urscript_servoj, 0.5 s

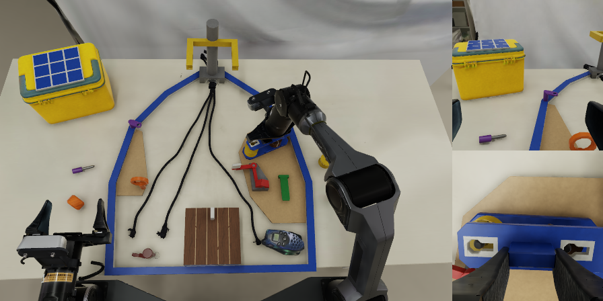R joints 16 122 -93 3 61 -9, 417 -152 81, 10 5 -99, 42 -91 -1, 33. L joints 2 0 1 3 10 -2, 185 299 202, 100 4 -9, 3 -100 -3, 99. Camera 9 14 857, 42 -5 -90, -2 -100 5
servoj([0.2737, 2.1261, -1.6258, 0.0578, 1.0623, -0.1586]) # right
rq_move(169) # right
servoj([0.0268, 0.0052, 0.0255, 0.0481, 0.1791, -0.0355]) # left
rq_move(0) # left

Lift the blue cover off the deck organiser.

servoj([0.1362, 2.1602, -1.8160, 0.0245, 1.1722, -0.2819]) # right
rq_move(196) # right
